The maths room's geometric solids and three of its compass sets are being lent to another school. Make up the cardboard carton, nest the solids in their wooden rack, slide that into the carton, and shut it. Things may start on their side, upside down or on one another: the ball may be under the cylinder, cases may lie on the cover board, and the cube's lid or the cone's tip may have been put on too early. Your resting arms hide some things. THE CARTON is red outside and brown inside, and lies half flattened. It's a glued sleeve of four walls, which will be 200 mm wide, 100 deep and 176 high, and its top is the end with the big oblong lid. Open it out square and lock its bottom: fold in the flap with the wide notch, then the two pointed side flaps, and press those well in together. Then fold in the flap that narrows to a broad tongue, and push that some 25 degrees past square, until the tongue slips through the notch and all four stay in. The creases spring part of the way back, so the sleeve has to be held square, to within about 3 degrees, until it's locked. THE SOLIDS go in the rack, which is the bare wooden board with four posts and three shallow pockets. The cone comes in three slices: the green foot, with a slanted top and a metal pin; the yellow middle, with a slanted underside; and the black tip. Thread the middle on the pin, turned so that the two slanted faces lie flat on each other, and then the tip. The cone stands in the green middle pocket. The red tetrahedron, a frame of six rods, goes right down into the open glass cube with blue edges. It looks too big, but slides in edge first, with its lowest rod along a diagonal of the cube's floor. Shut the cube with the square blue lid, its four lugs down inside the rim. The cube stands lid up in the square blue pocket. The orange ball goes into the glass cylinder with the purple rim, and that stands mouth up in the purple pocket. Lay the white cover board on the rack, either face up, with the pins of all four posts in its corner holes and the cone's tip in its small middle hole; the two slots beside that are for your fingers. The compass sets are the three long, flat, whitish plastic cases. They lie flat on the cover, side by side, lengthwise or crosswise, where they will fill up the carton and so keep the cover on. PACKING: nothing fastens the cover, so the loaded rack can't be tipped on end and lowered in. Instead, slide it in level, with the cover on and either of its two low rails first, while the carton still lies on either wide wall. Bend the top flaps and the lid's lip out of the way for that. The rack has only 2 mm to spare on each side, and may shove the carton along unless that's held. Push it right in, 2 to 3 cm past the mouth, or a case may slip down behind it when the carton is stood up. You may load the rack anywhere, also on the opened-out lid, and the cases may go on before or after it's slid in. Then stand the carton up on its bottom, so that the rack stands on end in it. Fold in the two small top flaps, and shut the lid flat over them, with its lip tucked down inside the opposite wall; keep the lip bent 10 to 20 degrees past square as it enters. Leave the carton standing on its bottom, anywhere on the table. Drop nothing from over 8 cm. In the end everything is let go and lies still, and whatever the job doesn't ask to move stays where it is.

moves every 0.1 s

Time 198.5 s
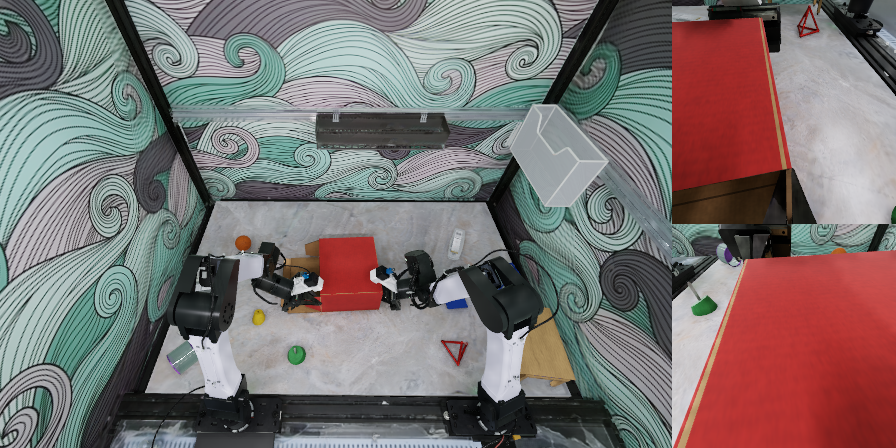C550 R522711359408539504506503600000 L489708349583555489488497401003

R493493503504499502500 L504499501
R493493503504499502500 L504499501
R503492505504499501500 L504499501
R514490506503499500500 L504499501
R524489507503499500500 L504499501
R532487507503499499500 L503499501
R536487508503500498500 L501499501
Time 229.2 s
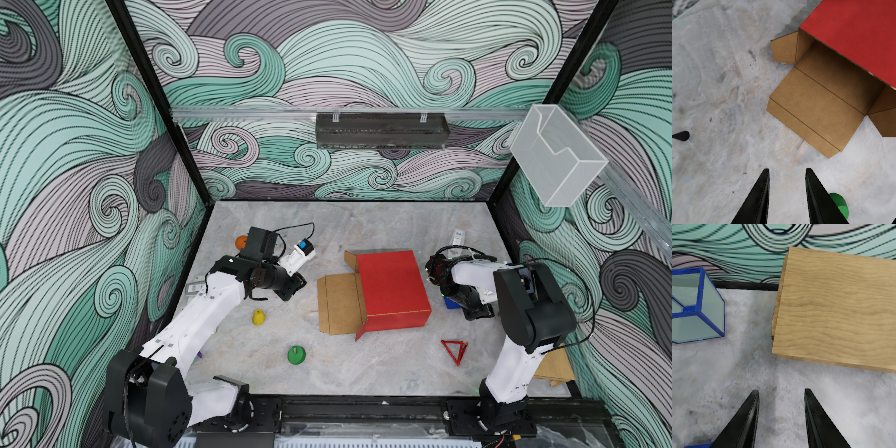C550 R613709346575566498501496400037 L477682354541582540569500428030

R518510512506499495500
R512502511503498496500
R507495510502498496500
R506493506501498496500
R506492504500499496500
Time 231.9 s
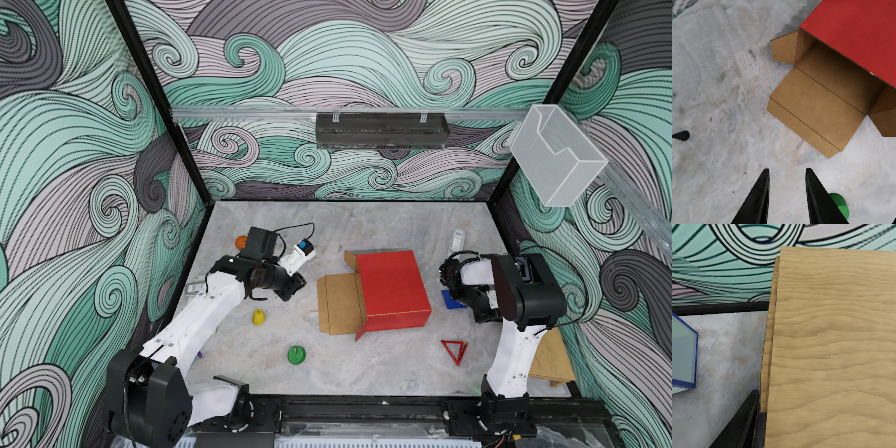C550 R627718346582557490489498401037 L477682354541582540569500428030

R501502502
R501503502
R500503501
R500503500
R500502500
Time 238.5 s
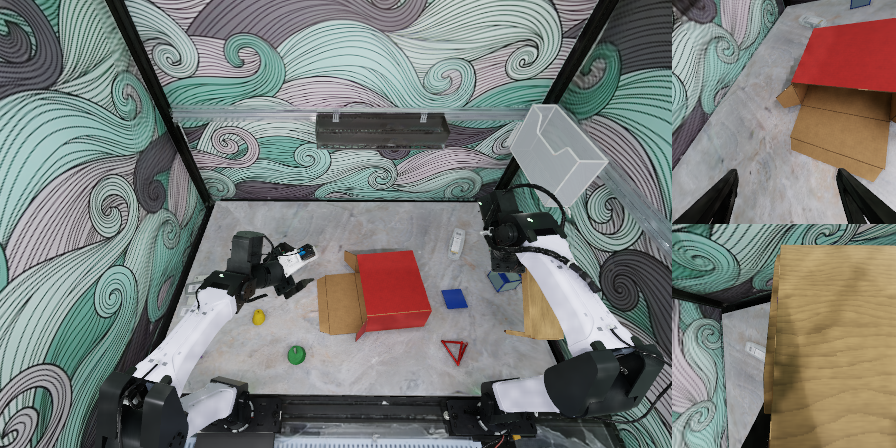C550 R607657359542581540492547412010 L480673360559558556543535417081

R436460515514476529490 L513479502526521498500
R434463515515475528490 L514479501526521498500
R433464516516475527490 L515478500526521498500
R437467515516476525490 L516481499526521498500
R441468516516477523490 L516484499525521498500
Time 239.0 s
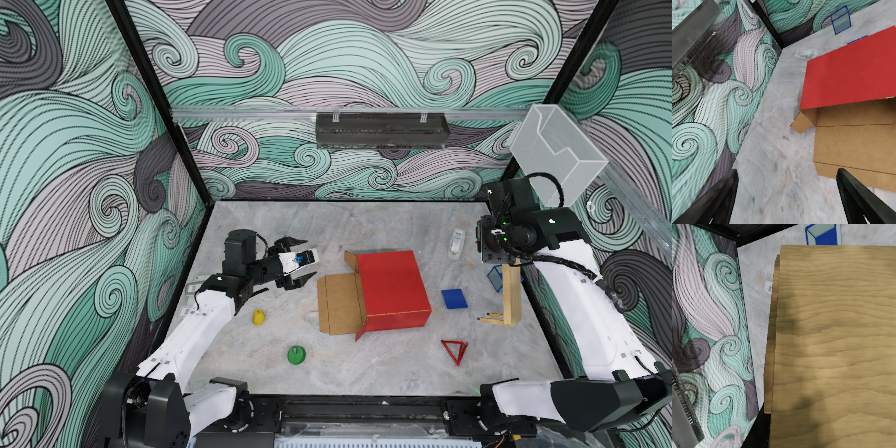C550 R587646360506582557497557418010 L484666362572541556527558423081

R436465518519475523490 L517487498523520499500
R429461519522473525490 L516488498522519499500
R423458518525471527490 L517488496522519499500
R421460515525469527490 L517490495522518498500
R420464513525468527490 L518491494521518498500
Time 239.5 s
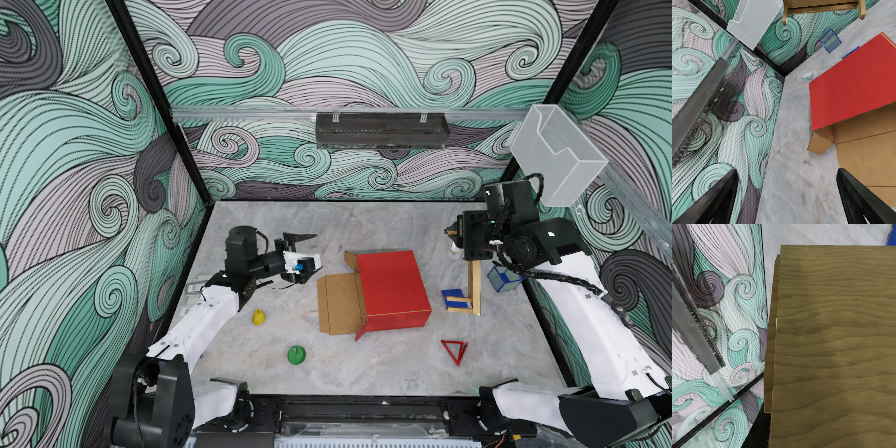C550 R566639362470569566502570428010 L489661364583526549514575436081

R418464511525468527490 L519491494521518499500
R417463508527467527490 L520490493521518499500
R417460504528467527490 L521489493522518499500
R419459500529467527490 L522487492522518498500
R420457496530466527490 L521486492523518498500
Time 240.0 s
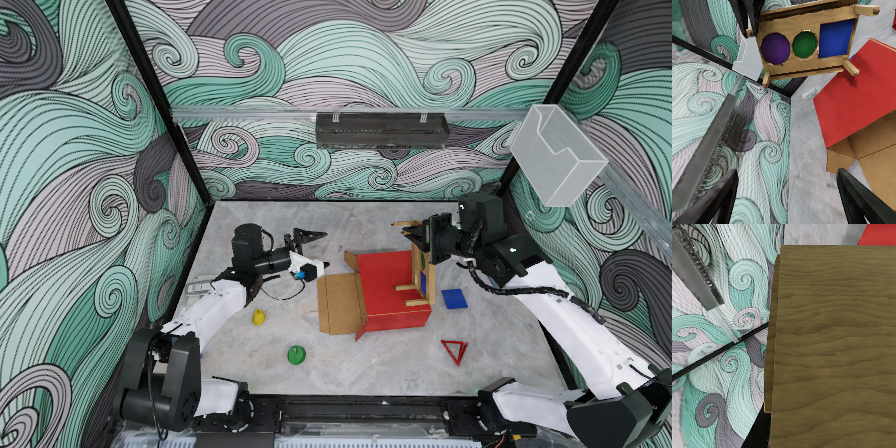C550 R539639362435548559507581442010 L496660364591516538505587452081

R427458494530468526490 L521484493523518498500
R433460492528470524490 L521482494524518498500
R439464491527472522490 L515484494518513499500
R443466488526473521490 L509489493512509499500
R459466489522479518490 L505493493507506499500
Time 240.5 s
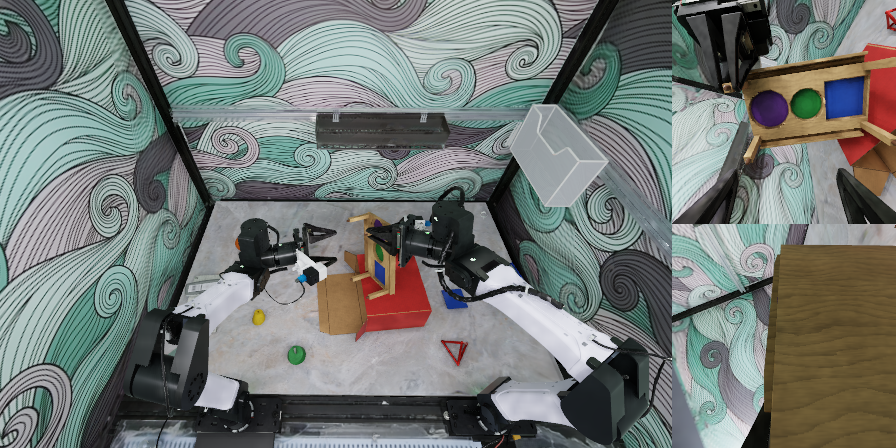C550 R518638361414525544505591458010 L500656364596508527501595469081

R474467491518485515490 L504495494505504499500
R486466492516490512490 L504497495503504500500
R490469493514492510490 L503498495502503500500
R491475493512492509490 L503499496
R491477492511492508490 L502500497
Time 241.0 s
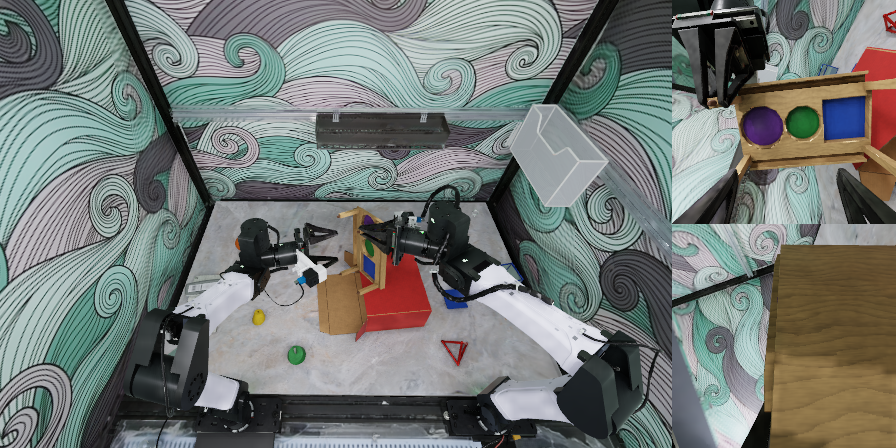C550 R515635360410517540502593464010 L501655363597507525500596472081

R492478493510493507490
R494480495509495506490
R496483498508497505490
R498487501507499504490
R499491502505500503490
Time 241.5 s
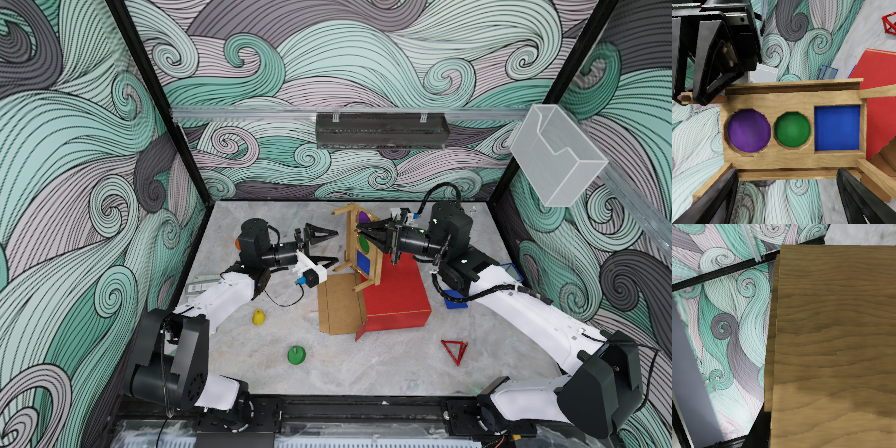C550 R513630358407510536499596471010 L502655363597507524500596472081

R500495502503501502490
R500498502
hold
hold
hold
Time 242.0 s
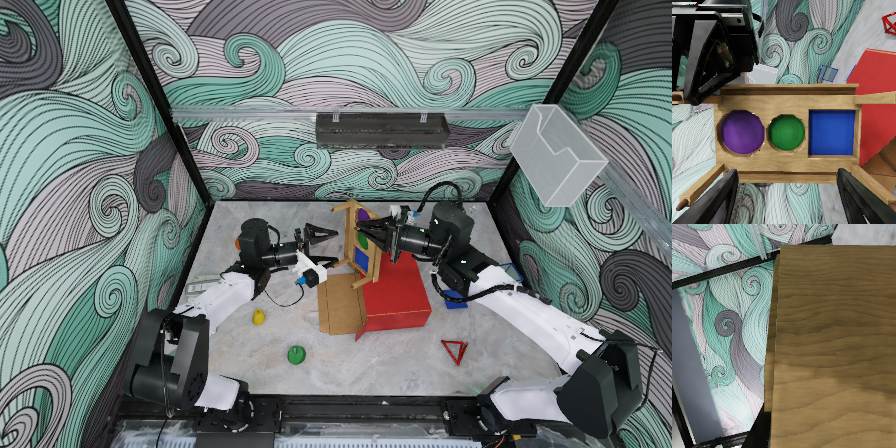C550 R513629358407508536498596473010 L502655363597507524500596472081

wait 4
L510501504
L520501508
L528502512500499501500
L529503517
L524503517500496501500
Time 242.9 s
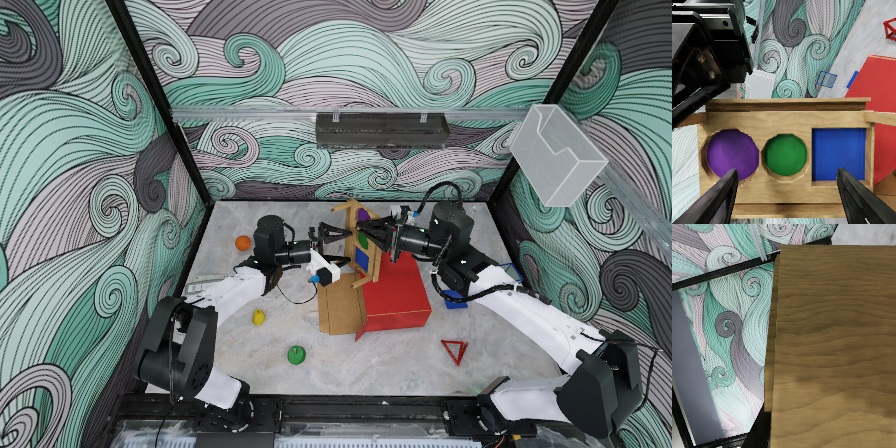C550 R513629359407508537497596473010 L510655363598508520498596472081

L520503516500496500500
L517502514501496500500
L517502513501497499500
L511500511501497499500
L505500509501497499500
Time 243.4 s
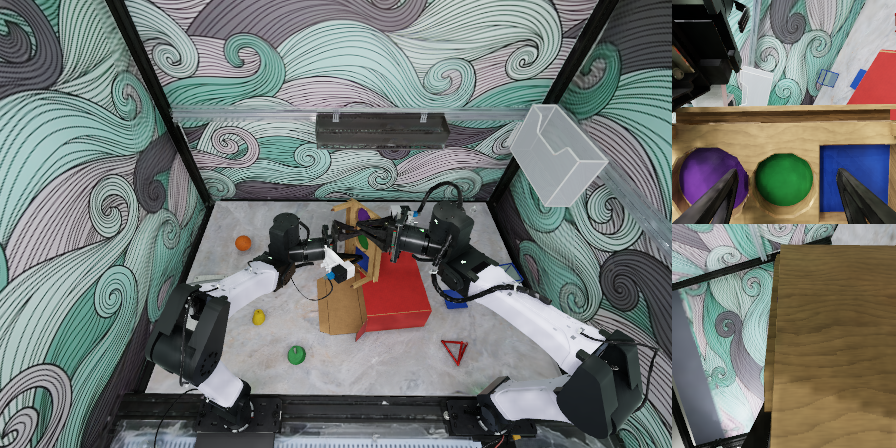C550 R513629359407508537497596473010 L518656366597509521497596472081

L500499508500497499500
L500498507
L500498506
L500499506
L500500505
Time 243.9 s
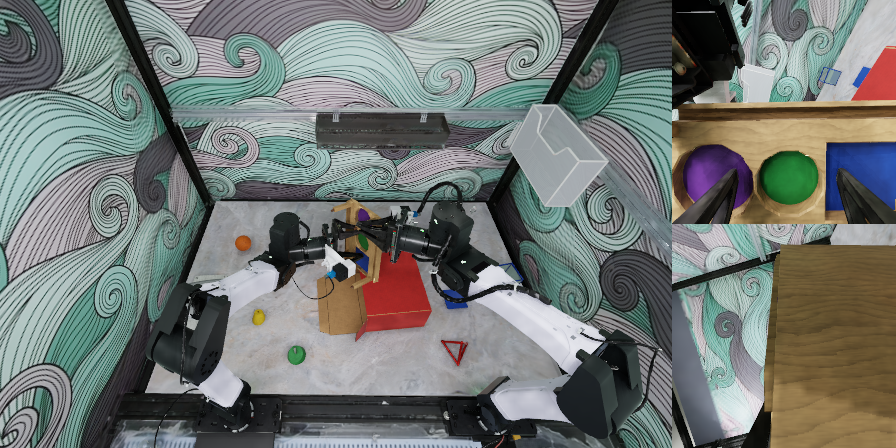C550 R513629359407508537498596472010 L518656367597508523498596472081

L500501504
L500500502
hold
hold
hold
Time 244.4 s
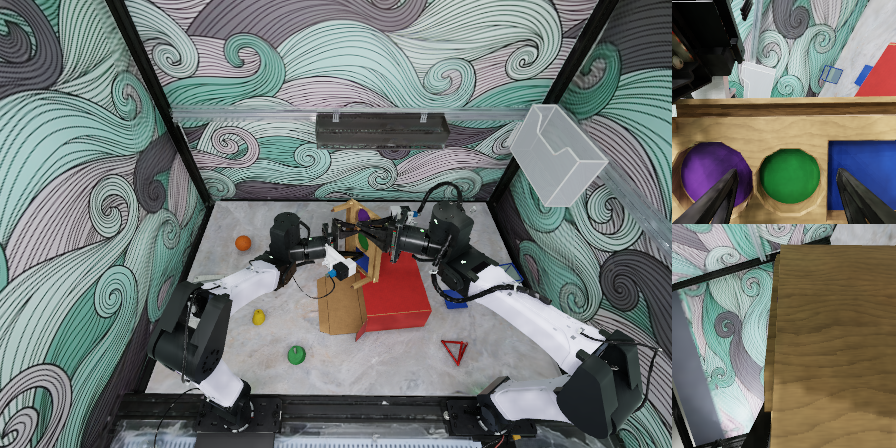C550 R513629359407508537498596472010 L518656368597508523499596472081

hold
hold
L499500500500500500468
L499500500500500500468
L500500500500500500483
L500499499501500500490
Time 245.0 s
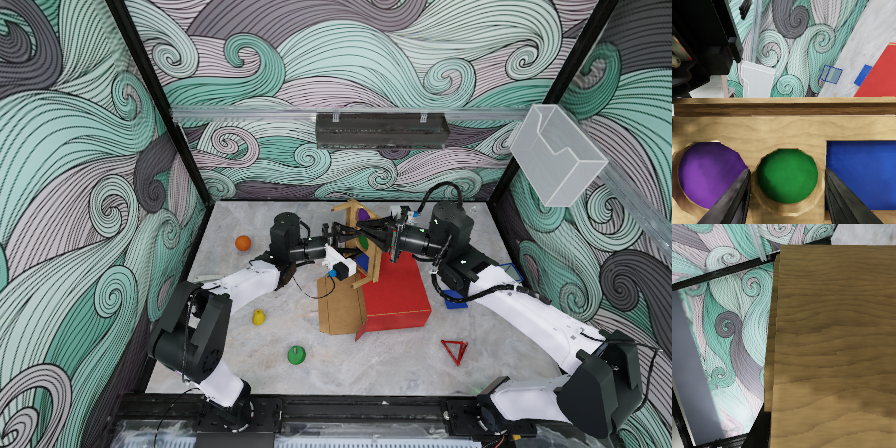C550 R513629359407508537498596473010 L518656368597508524499596472059

L500499499501500500490
L500499500501500500490
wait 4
R500500500500500499518
R500500500500500499518
R500500500500500499515
hold
hold
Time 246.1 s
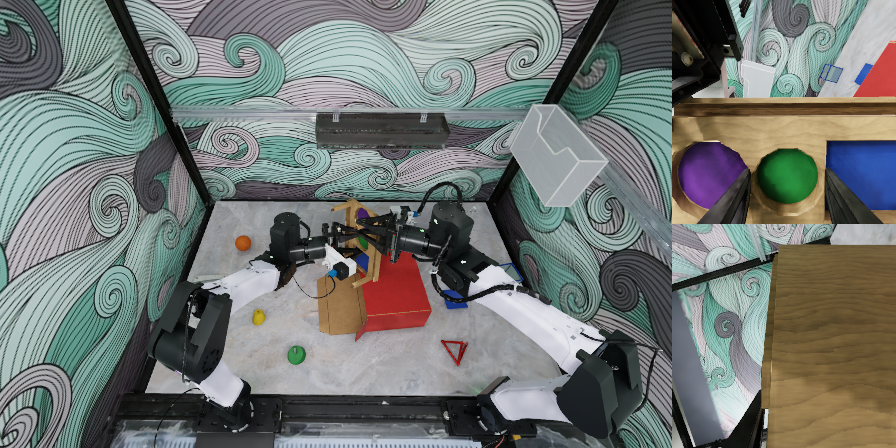C550 R513630359407509537498596472027 L518656368597508524499596472059

hold
hold
R500498500
R510497496
R520497492
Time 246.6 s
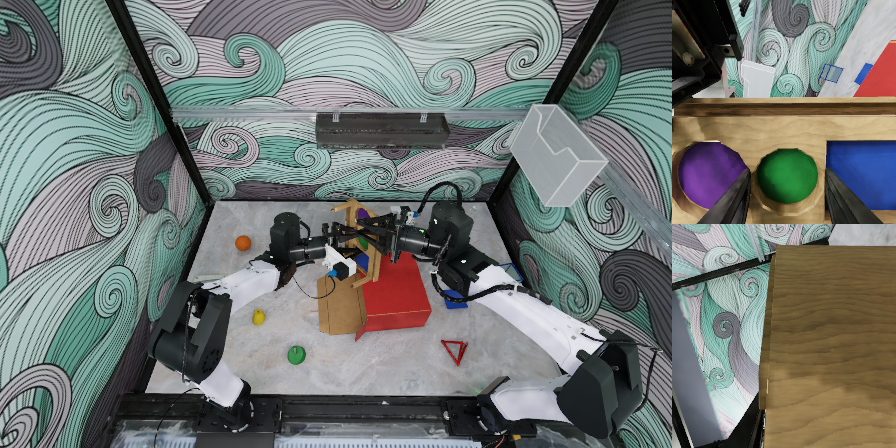C550 R513630358407509537499596472027 L518656368597508524499596472059

R529496488
R535497485
R534499485500499499500
R531501487499499496500
R534518493503505486500 L489499497499500500490
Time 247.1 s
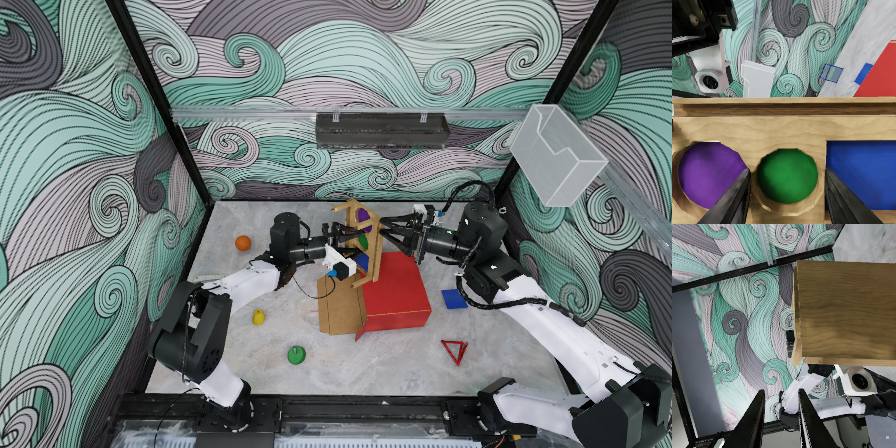C550 R526625355409508540499597476027 L518656368597508524499596472059

R539533498506511477500 L477499494498499501490
R545544501510513468500 L470500491489495503490
R550551505511515462500 L467502487481491505490
R554557505510513456500 L472506485473489507490
R556557503508510453500 L474515486467486509490
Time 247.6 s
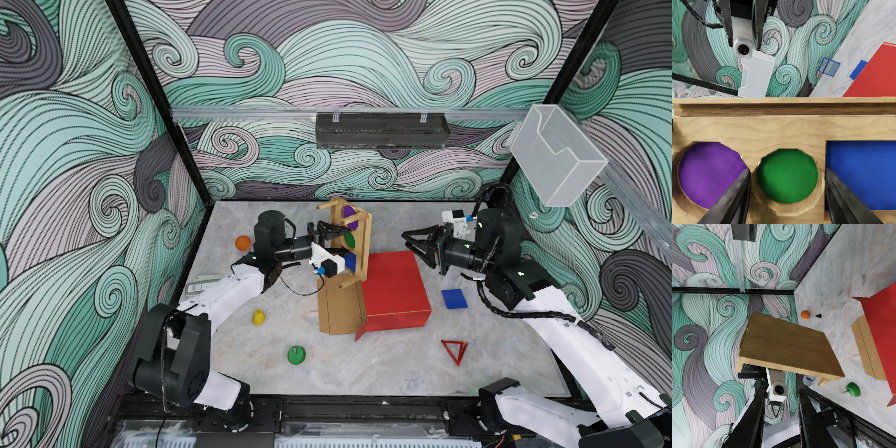C550 R540636355421531553528595486027 L509653366594513530499594465059

R558554499506505452500 L476525491465484510490
R559551495505502451500 L478525494466483510490
R559550490501497451500 L478525494467482511490
R559550487498494450500 L478524493468481512490
R559549485495490451500 L479528492468480513490
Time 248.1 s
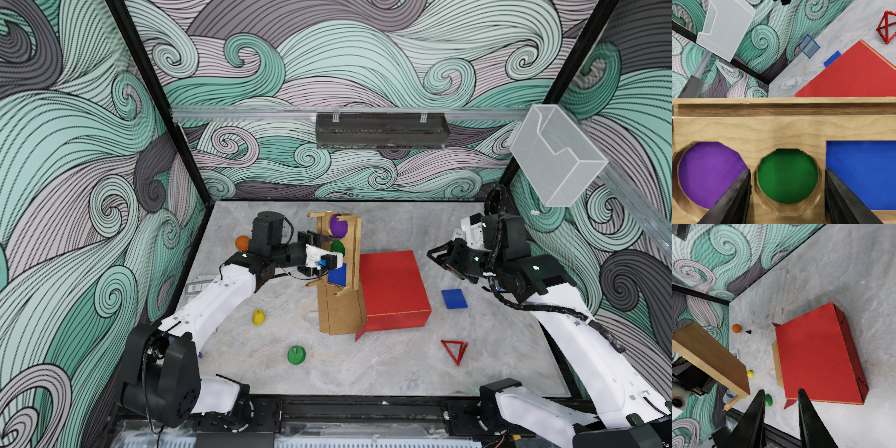C550 R562654354454567558578562491027 L501662364582541539498572430059

R559550483491487452500 L480533491468479514490
R558549480487483454500 L481540490468478516490
R556546478485481457500 L484544489468478517490
R549539478485481463500 L487550490469479518490
R543533479486483468500 L488556491470479518490
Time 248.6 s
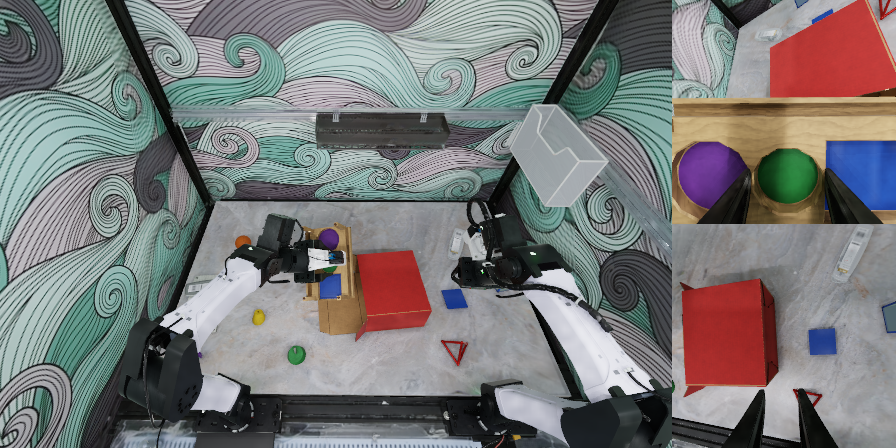C550 R579668350482588544598518503027 L496674362564566539505548412059

R529523483489488478500 L491556492474484516490
R519515487492493487500 L495551494478488513490
R511511490494497493500 L500544496483492510490
R508509492495500496500 L504540497486495508490
R506509493496501498500 L505537496487497507490
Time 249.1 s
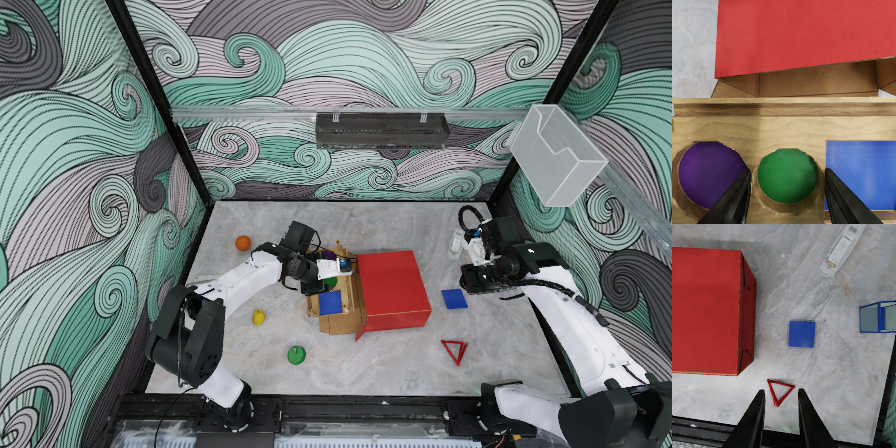C550 R584672348494593537599501514027 L496696361545585525510523403059

R505508493496502499500 L506535496488498506490
R504508494496502499500 L506533495488498505490
R503507495497502499500 L506532494489499505490
R502505496 L506530493490499505490
R501503498 L506528493490499504490
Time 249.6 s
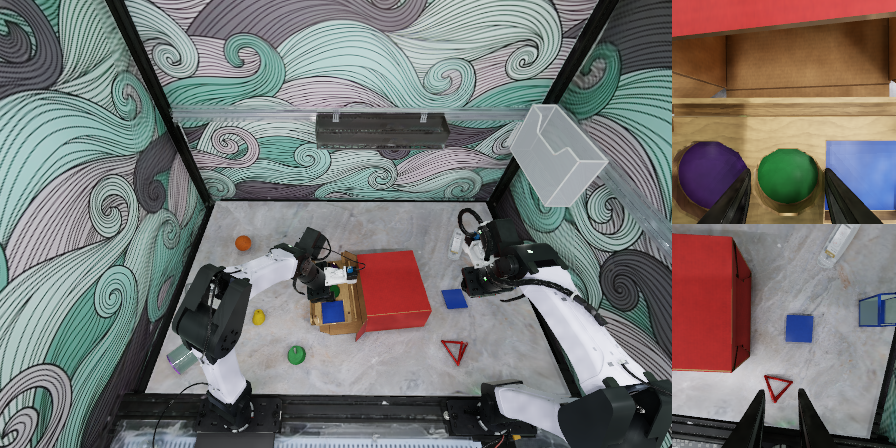C550 R586674346496594534599500513027 L498709359539591514509512401059

L505526493491499504490
L504525493491499504490
L502517493493499503490
L501510494495499502490
L500504495496499501490
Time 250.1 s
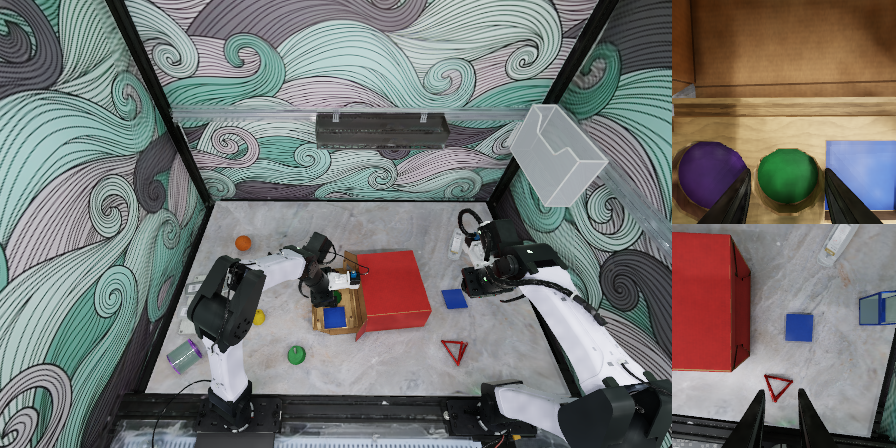C550 R586674346496594534599500513027 L499715358535593509509506401059

L500502495497499500490
L500503495497499500490
L500503494496499501490
L500503494496499501490
L500503494497500501490
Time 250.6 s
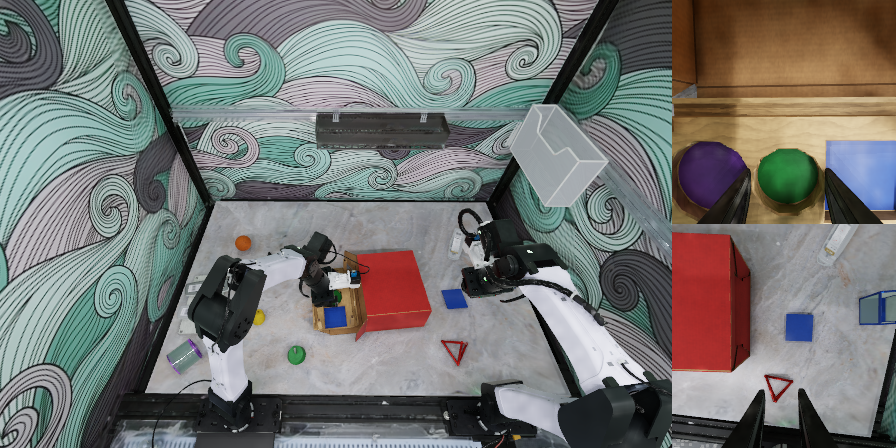C550 R586674346496594534599500512027 L499716358535593509510505401059

L499503494
L499502496
L499501497
L499501497
hold
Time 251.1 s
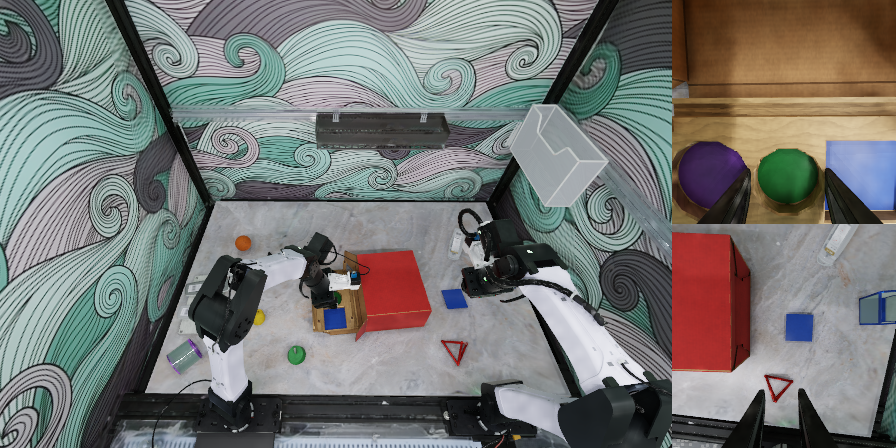C550 R586674346496594534599500512027 L499716357534594507510504401059

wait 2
L500502499499500500490
L500505499498500500490
L499507499497500501490
L499507498497500501490
L500505499
